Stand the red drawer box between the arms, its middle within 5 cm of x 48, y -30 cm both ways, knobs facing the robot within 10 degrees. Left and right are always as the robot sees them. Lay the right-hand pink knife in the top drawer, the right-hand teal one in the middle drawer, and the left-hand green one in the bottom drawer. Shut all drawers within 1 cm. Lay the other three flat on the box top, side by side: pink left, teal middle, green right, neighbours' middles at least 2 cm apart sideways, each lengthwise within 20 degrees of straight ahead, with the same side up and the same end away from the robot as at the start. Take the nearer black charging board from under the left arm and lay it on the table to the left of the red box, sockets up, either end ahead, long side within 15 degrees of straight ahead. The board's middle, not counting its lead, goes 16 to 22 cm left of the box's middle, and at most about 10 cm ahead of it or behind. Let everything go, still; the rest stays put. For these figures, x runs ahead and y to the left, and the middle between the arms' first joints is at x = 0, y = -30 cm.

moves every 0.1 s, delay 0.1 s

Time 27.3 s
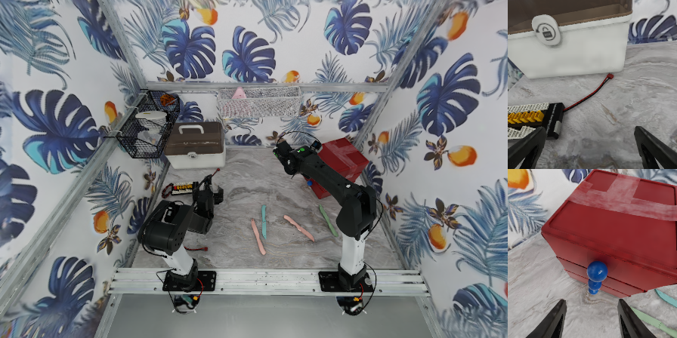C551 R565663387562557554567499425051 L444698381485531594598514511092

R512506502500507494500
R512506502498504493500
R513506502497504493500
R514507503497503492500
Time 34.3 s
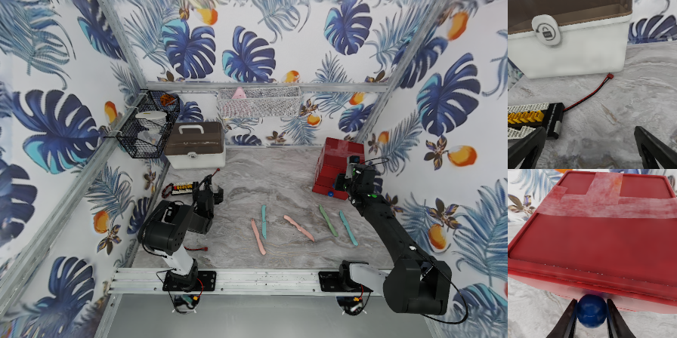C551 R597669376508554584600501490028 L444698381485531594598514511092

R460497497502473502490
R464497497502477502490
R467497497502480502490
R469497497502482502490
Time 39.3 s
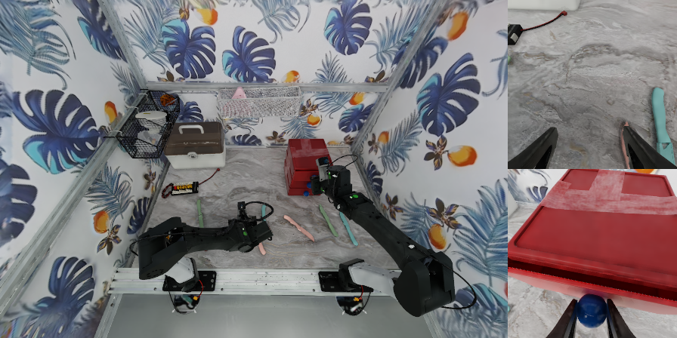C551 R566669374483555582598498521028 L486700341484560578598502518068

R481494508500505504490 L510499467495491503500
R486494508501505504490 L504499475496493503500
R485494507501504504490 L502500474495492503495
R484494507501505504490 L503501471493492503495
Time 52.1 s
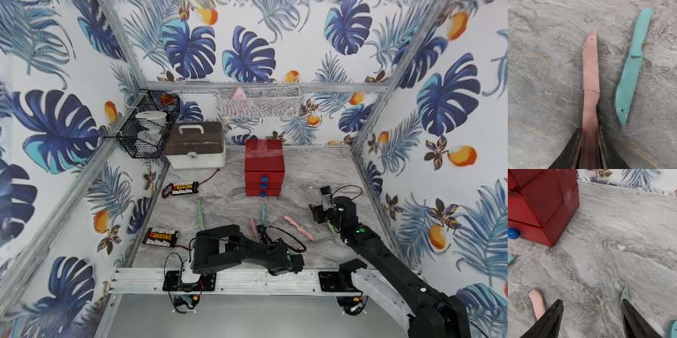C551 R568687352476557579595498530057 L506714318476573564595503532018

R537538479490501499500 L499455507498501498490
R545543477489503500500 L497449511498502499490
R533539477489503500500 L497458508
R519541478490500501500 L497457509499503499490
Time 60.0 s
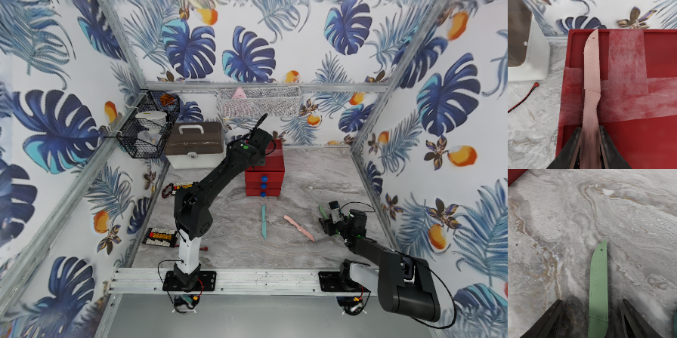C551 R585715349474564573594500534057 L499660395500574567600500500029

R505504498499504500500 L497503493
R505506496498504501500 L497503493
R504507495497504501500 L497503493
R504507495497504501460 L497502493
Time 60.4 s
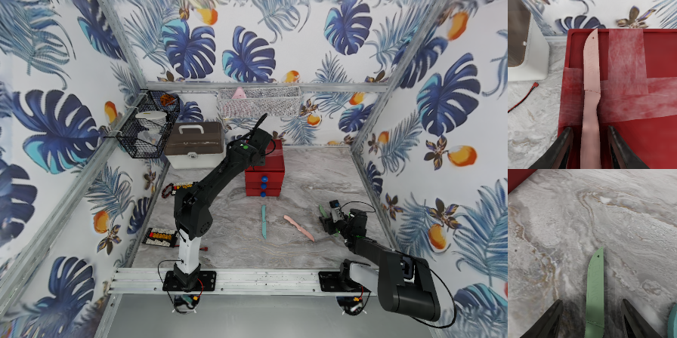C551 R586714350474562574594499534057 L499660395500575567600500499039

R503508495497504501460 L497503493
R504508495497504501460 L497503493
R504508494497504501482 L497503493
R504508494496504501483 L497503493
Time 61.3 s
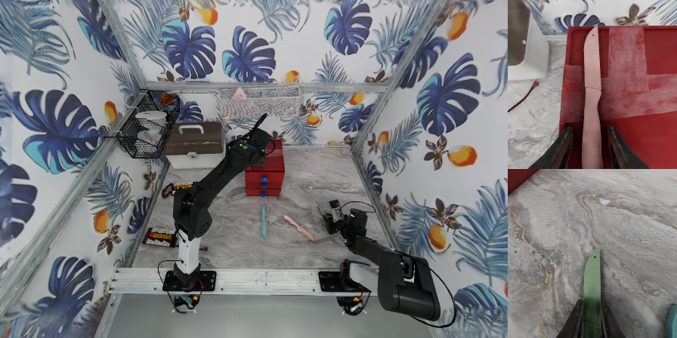C551 R586713350474561575594498534017 L498659393500576565600501498039

R504509494496504501490 L502471474502499499500
R504509494496504501490 L507477465503499499500
R504509494496504501490 L507481461503499499500
R503496494496504501490 L506491463505497499500
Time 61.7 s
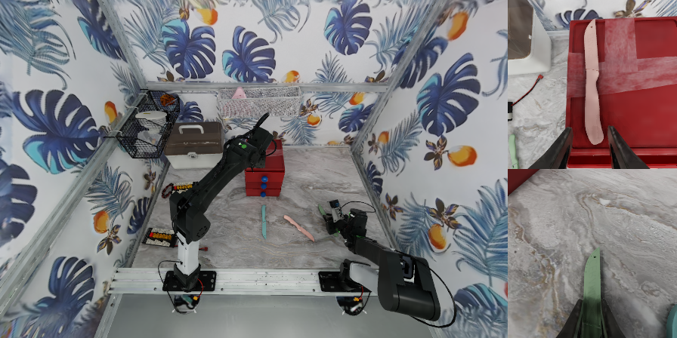C551 R586713350474561575594498534017 L498654387501577563600502496039

R503484494496504501490 L503503467507496499500
R502472496496504501490 L504513468507495499500
R502477498496504501490 L506505483508495497500
R496480500494504501490 L510502487510495495506
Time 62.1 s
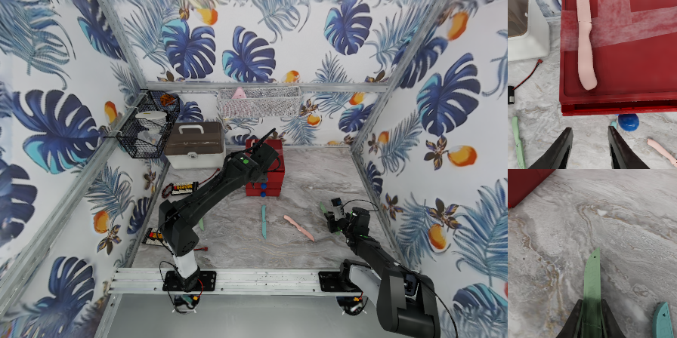C551 R586706351475559577594497533017 L500659370500579562600506493039

R491483500491505502490 L510504486511495494506
R488474505493506502490 L508511479511495495500
R495476506496507501490 L509503486510495495500
R495476508496509501490 L510503488511495494500
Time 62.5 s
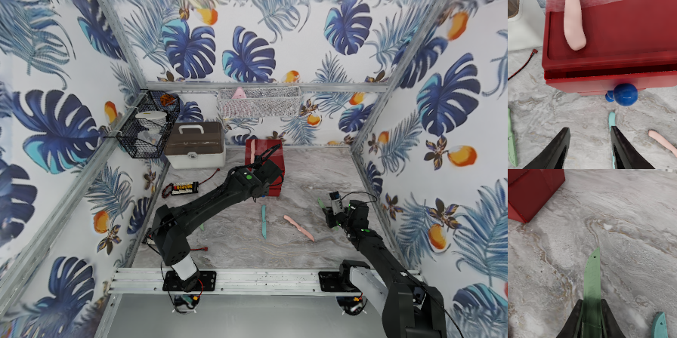C551 R582700352474561575594499534017 L501665363500577563600506493044

R493477509495510501490 L510505487511495494500
R488469514496510500490 L508513480511495495500
R495475512497510500490 L508506486510495495500
R497476511497511500490 L509506488510495494500
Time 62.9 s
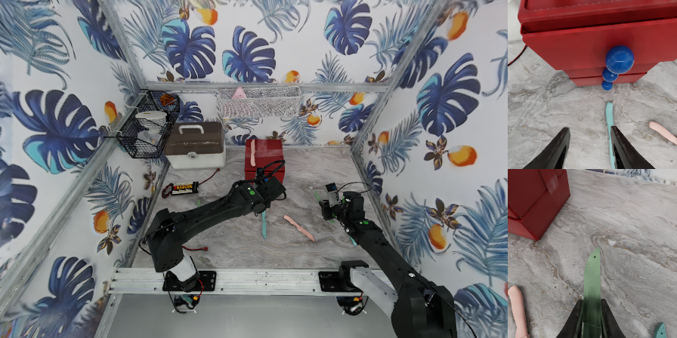C551 R575689356475561575595499532017 L503673353500575566599507492044

R496476511496511500490 L509508487510494494500
R490469515497510500490 L508515481510495494500
R494474512499509500490 L508509486509496495500
R496475512499510500490 L508510488509495494506
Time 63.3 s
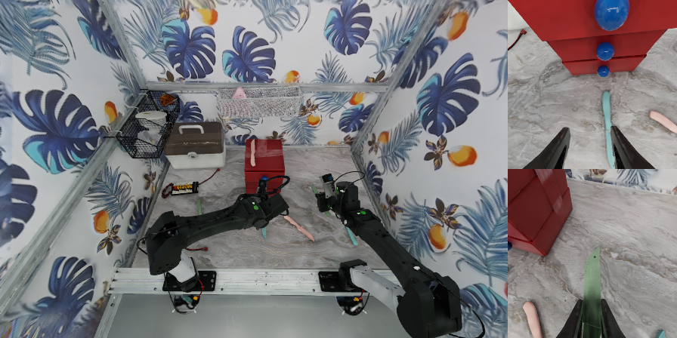C551 R570680361478562575596500528017 L505681346500573568599507492044

R495476512497511499490 L509510489510495493506
R489468516497510499490 L508519484510495494500
R494473513499509499490 L508513488509495495500
R495475512499510499490 L508514491509495495500
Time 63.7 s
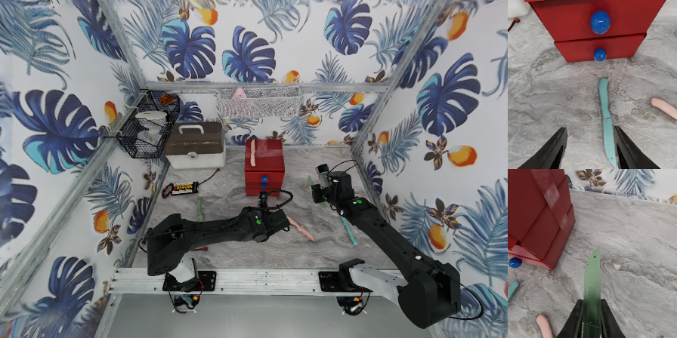C551 R565672366480562576597500525017 L506689339501571570599506492050

R494478513498510499490 L509519492509495495500
R487472518498510499490 L507532488509495497500
R493477514499509500490 L506525491507496498500
R493478514499510499490 L507521497507496497500
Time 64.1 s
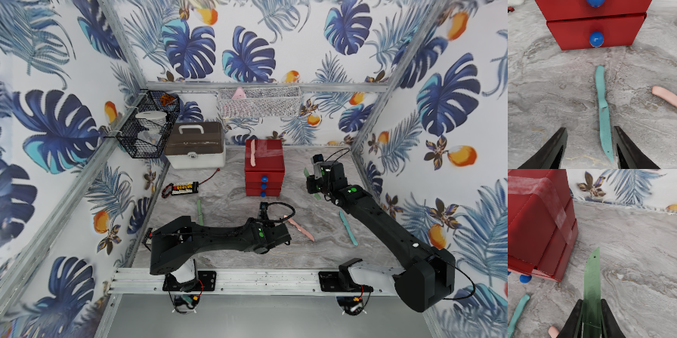C551 R559664371483563576598501521017 L507697333502569573600505492050

R491480515498510499490 L507518502507495495500
R483475521498510499490 L506525501507496496500
R491481515499509499490 L503520501506497498500
R491484515499510498490 L504509502506497497500
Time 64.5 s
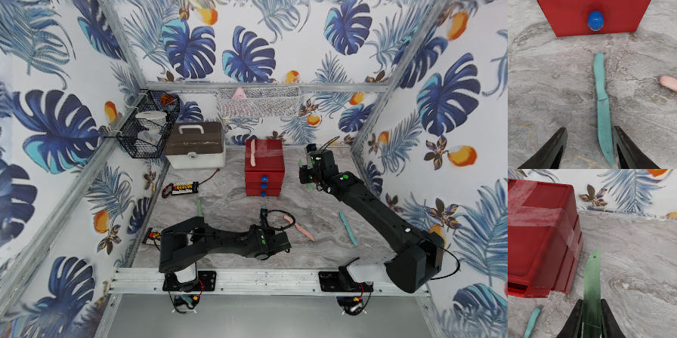C551 R553658376485563576598501518017 L508704332502568574600504494050

R490487517499510498490 L506498505506497496500
R481484524499510498490 L505496505506497497500
R489488518500509499490 L503497504506497499500
R489492517499510498490 L502497504506497500500
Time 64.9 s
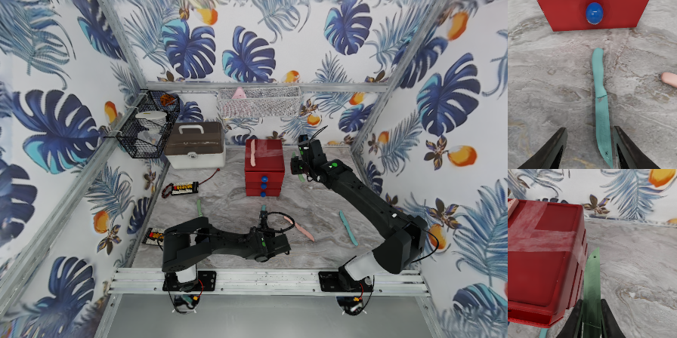C551 R544652384488563577599501514017 L508707332503567574600502494050

R488494519499510498490 L502497504505498500500
R479492526500510498490 L502497504505498500500
R486497519500509498490 L502497503505498500500
R488499518499509498490 L502498503505498500500
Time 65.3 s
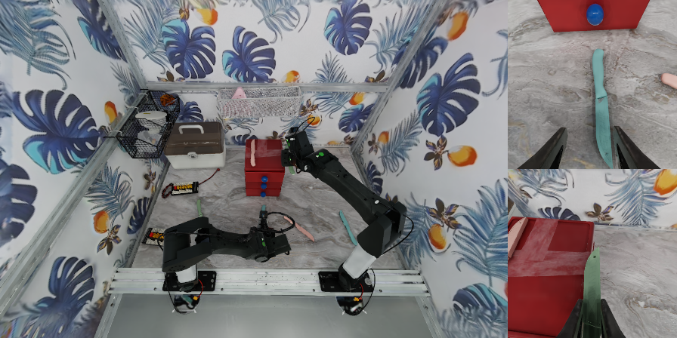C551 R535650392491563577599502510017 L508707332502567574600502495050

R490498517499509497490 L502498503505498500500
R487494521500509498490 L502497504505498500500
R489498517500508498490 L502497504505498500500
R496502510499508497490 L502497503505498500500
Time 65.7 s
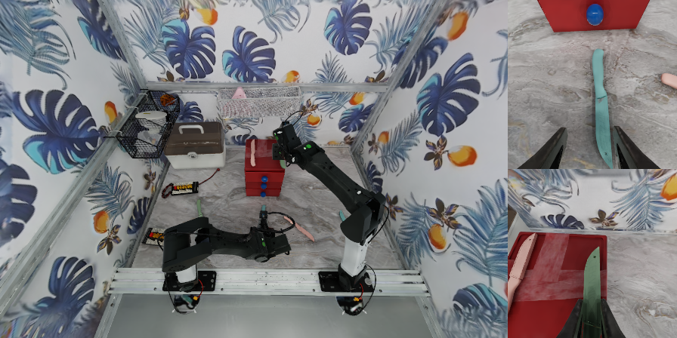C551 R528648398493563578600502507017 L508707332503567574600502495050

R502505508499507497490 L502498504505498500500
R505506508499507497490 L502498504505498500500
R505507509499506497490 L502498503505498500500
R505507509500506497490 L502498503505498500500
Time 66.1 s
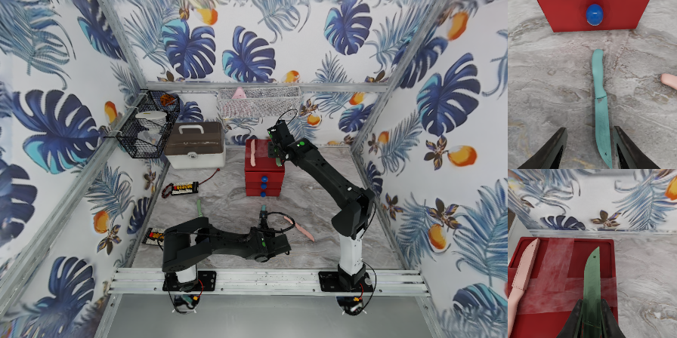C551 R525649401495564577600502505017 L509707332503567574600502495050

R505507509500506497490 L501498503505498500500
R506506509500506498490 L501498503505498500500
R505504509501505498490 L501498503505498500500
R506504508501505498490 L501498503505498501500
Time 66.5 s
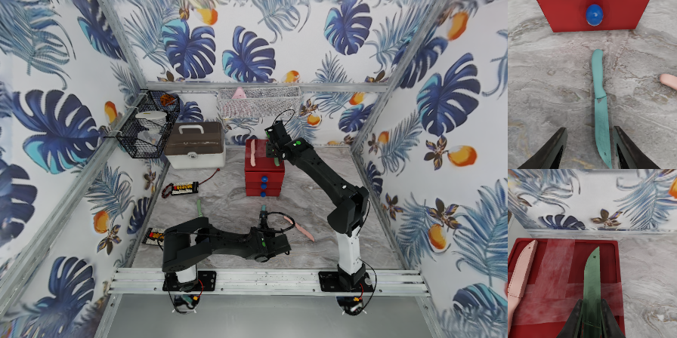C551 R524652403496564576600501504017 L509707332503567574600501495050

R506502507501505498490 L501498503505498501500
R507500506501505498490 L501498503504498500500
R507498505501505498490 L501498503503498500500
R509499504501505498490 L502498503503498500500
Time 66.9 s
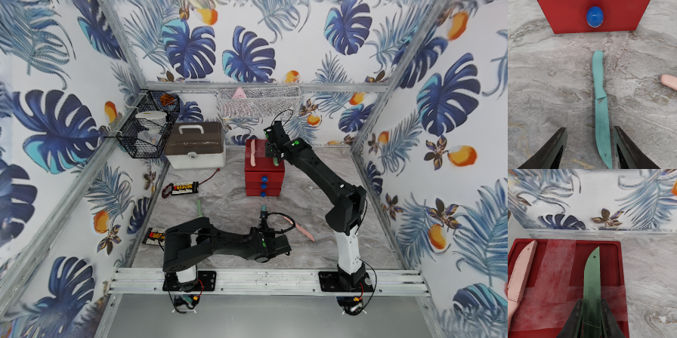C551 R523653404496564576600501504017 L509707332502566575600502495050

R509500503501505498490 L502498503503498500500
R509501503500505498490 L502498503503498500500
R509501503500505498490 L502498503503499500500
R509501503500505498490 L502498503503499500500
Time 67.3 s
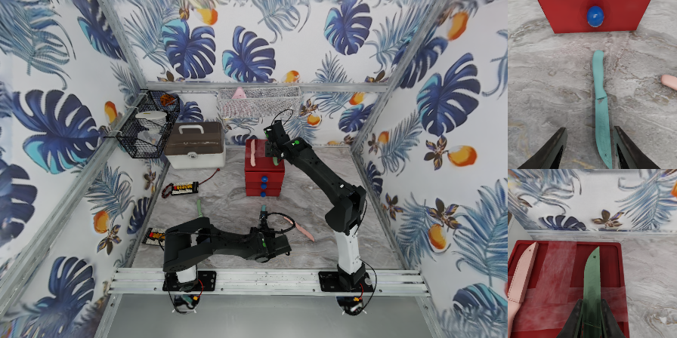C551 R523652405496564577600501504017 L508707332502566575600502495050

R509501502501505498490 L502497502503499500500
R508502502500505498490 L502497502
R507502502500504498490 L502498502
R507502502500504498490 L502498502
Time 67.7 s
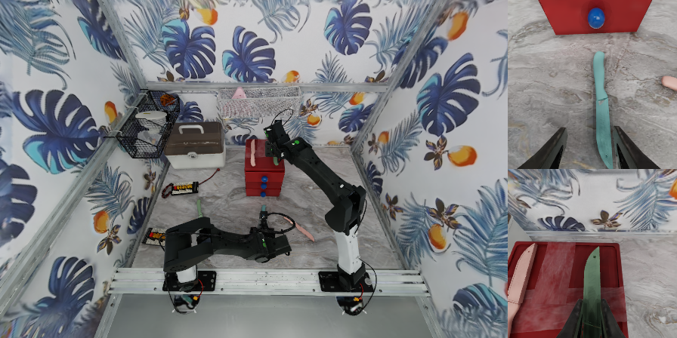C551 R523652405497564577600501503017 L508707332502565576600502496050

R507502502500504498490 L502498502
R506501502500503498490 L503498502
R506501502500503498490 L503498501
R506500501501503498490 L502498501
R506500501501503498490 L503498502
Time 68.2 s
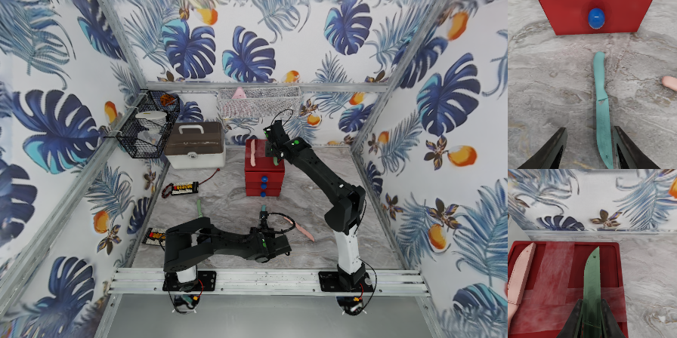C551 R523652405498564577600501502017 L508707332501565576600503496050

R506501501501503498490 L503498502
R507501502500503498490 L503498502
R506501502500503498490 L502498502
R506501501500503498490 L503498502
R506500501501503499490 L503498501
R506501501501503498490 L503497501
R506501501500503498490 L503497501
R506501501501503498490 L503497501
R505508507501505499490 L507503510
R504515512500507499490 L510509519
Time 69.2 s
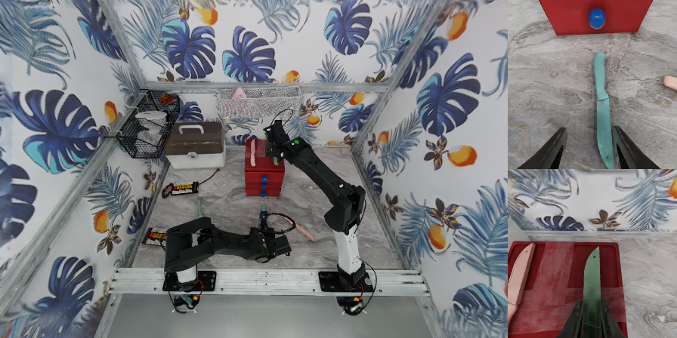C551 R523652405498564577600501502017 L508707332501564576600503496050

R503520511500506499490 L512514523
R503522509501505499490 L513515524
R504512505502504499490 L513513515501502498500
R505506503501504499490 L513512508500502497500
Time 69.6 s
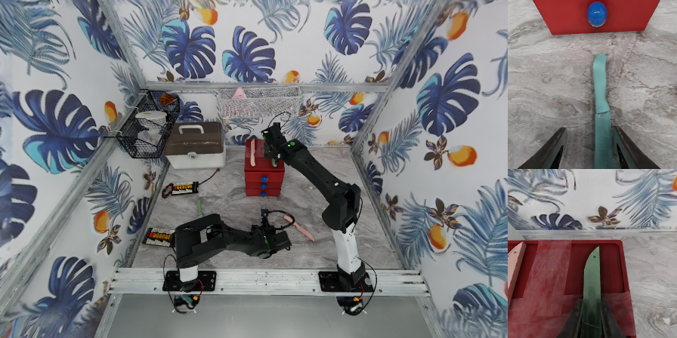C551 R523657407500564577600500499017 L509712338499564577600505498050

R506505498499503498524 L510512504500502497500
R507505498498503498524 L507514502499502498500
R507505498498503498520 L504512501
R508505498499502498500 L501509500
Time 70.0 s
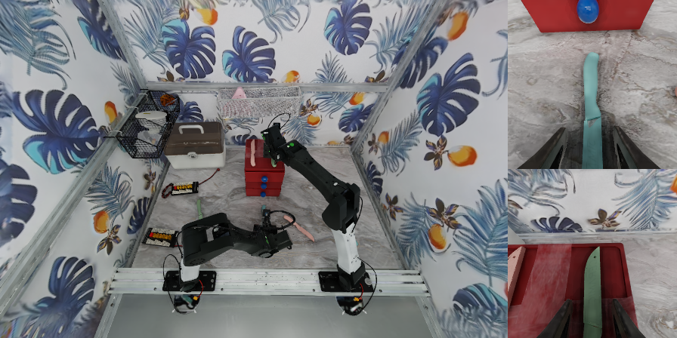C551 R522658408501563578600501499039 L512715339501563578600502497050

R506491491 L499509499498501500460
R506478483 L498509499498501501460
R506472482 L498509499498501502468
R509470471499499499500 L498508499497501502482
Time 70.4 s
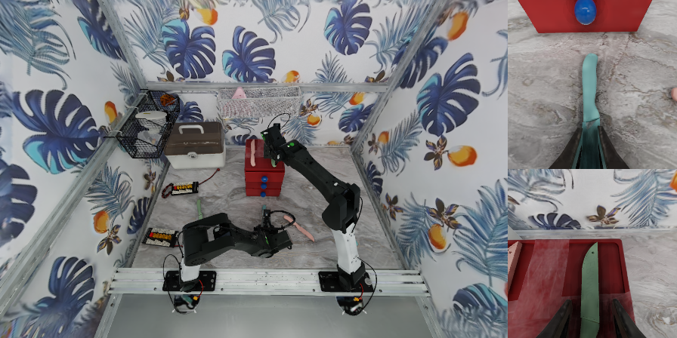C551 R523657407501564577600500499040 L513715340502562579600501497018

R512475460498497499500 L497508498497501502483
R516479453497495498500 L497508498497501502483
R515480449496492499500 L497508498497501502490
R513485450496490500500 L497508498497501502490
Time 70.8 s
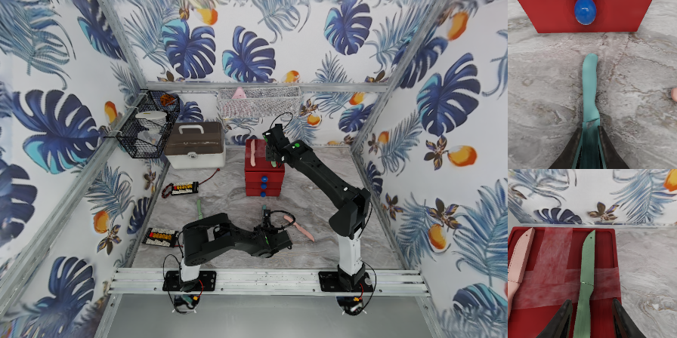C551 R524652397499566575600499502040 L513715340502562579600500497018

R512493449495488499500 L497508498497501502490
R509497461496490499500 L498508498497501502490
R508500463496489499505 L497495498497501502490
R509504461496488498505 L497482498497501502490
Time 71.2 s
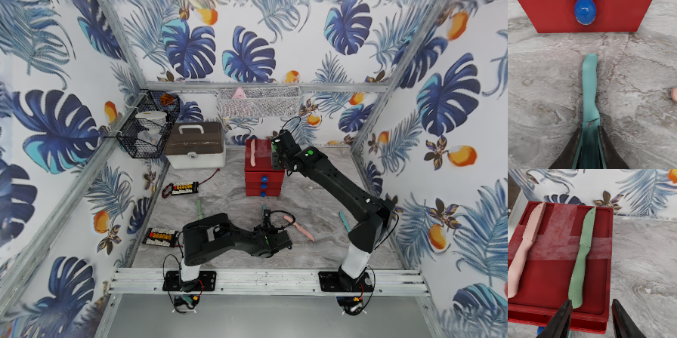C551 R528649383492569572599500512041 L513715340502562579600501497018

R511509454495486498500 L497470498497501501490
R508502464497488499500 L499469498
R508504468498488500500 L500459498
R509512469497487500500 L499452497501500497490
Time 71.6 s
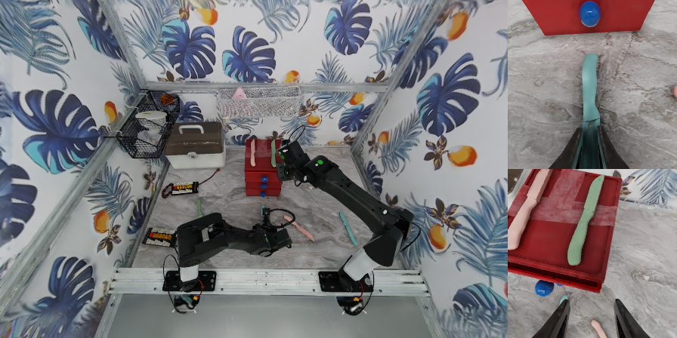C551 R531652372486573566597499523044 L511712339500565576600504496018

R512523464495485498500 L496445495502500497490
R508515473497488499500 L498452495502500497490
R507514477499488500505 L496452494502499498490
R508519478499487500505 L493453491
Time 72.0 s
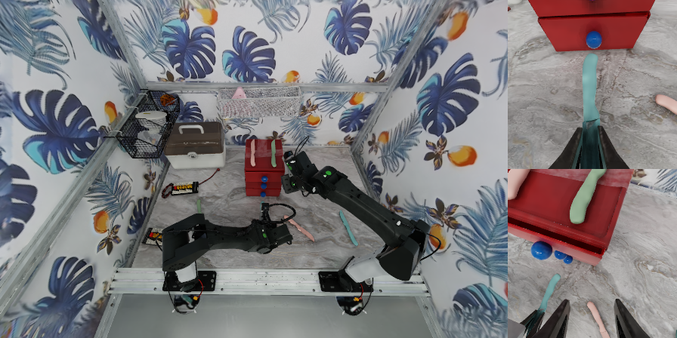C551 R534659362480578560594498534045 L509700338501565576600504496018

R512528474497486499500 L491446489502499498490
R509520481498488500500 L493451492503499497490
R509520484499488500500 L491450493503499497490
R508523484500487500500 L489450492503498498490
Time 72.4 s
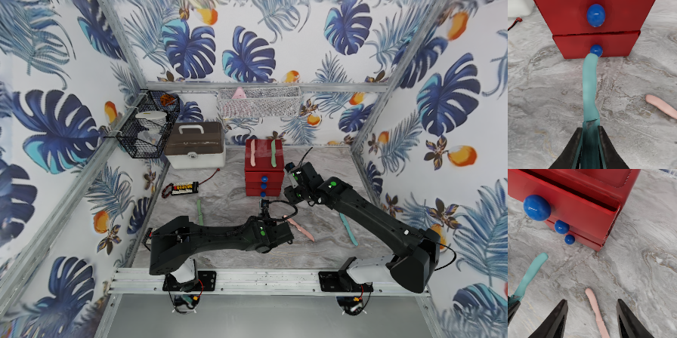C551 R537668355475581553589498545048 L508689335501566575600504495018

R512531480499486499500 L487444491503498498490
R509522485499489500500 L490450493504498497490
R508522487499489501500 L488449495504498497490
R507524487500488501500 L485449495504498498490
